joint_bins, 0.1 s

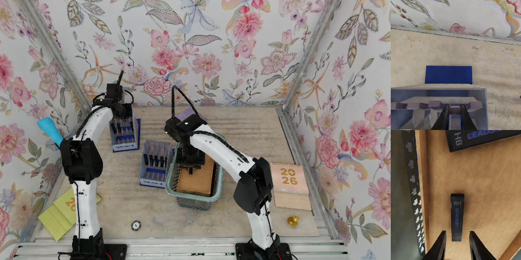R joints 45 115 115 -91 -1 47, 267 -40 170, -2 0 -100, -5 -100 0, 28. L joints -2 133 124 -45 -6 -8, 596 295 135, 60 8 -80, 14 -99 0, 13. Camera -123 -61 884, 63 0 -78, 0 -100 -1

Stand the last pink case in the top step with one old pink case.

128 128 128 128 128 128 77 128 127 122 133 128 128 22
